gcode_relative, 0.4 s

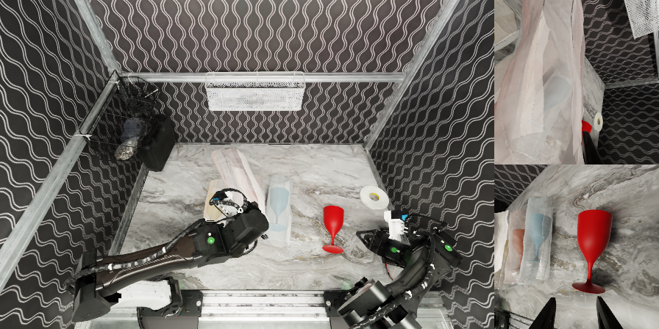R 170 -328 171, 65 41 -64, -7 -81 -59, 41. L 227 35 271, 84 -30 -45, 23 -55 80, 3. Camera -120 56 908, 63 0 -78, 0 -100 0

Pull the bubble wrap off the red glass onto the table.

T1 G91 G1 X0.1 Y0.1 Z0.3 A0.0 B0.0 C0.0 S41.9
T2 G91 G1 X12.4 Y44.7 Z0.3 A4.7 B1.0 C6.6 S0.0
